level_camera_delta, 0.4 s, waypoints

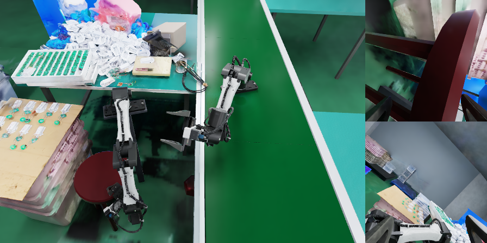R -44 636 532, -96 -28 0, 20 -68 70, 94. L -333 1177 529, -74 53 41, -46 -85 26, 89. Camera 867, 1 75 66, 100 -2 0

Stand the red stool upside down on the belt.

R500500500500500500500 L496493499500499502501
